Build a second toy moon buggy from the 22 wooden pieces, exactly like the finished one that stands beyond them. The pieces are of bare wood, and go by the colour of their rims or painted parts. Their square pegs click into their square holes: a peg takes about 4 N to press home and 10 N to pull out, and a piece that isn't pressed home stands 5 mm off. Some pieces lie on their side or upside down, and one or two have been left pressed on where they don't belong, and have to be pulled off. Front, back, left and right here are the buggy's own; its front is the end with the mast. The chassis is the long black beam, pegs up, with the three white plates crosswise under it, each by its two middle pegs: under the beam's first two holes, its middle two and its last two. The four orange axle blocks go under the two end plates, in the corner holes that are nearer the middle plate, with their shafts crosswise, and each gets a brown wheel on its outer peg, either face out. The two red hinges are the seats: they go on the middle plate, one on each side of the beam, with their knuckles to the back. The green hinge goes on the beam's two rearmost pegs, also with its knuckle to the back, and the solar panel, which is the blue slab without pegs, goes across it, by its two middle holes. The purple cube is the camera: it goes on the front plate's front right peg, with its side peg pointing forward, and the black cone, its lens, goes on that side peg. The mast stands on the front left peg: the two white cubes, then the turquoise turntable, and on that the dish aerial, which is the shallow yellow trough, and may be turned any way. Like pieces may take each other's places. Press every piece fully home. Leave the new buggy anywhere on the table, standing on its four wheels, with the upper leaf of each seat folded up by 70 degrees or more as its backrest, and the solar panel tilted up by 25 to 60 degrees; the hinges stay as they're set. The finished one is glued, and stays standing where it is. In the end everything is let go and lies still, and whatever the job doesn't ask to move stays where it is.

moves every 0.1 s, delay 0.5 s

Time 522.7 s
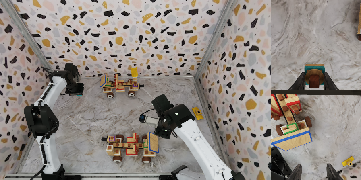C550 R522671332489596524530480593045 L406688401501596529600500497030

L558479428501540500490
L554480424501540500490
L546482420501541499490
L541484418501542499490
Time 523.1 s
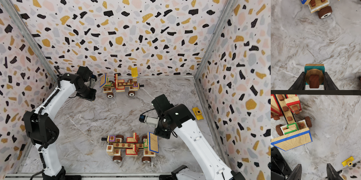C550 R522671332489596524530480593045 L430682385511596526591501459030

L531488419500541499490
L525490421500539499490
L517493430500535498490
L512495436500532498490
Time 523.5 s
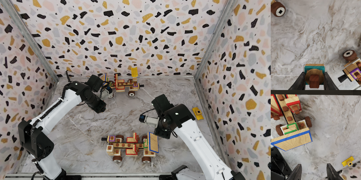C550 R522671332489596524530480593045 L448679362519596519567502426030

L507496446500527498490
L504497453500524498490
L502498462500519498490
L501499469499516497490
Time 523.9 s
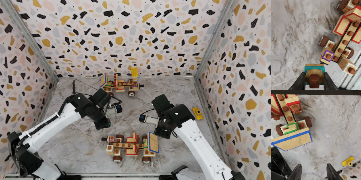C550 R522671332489596524530480593045 L456678337524597510532502405030

L502508479499511497490
L503518486500507497490
L504519491500505497490
L506515494501504495490
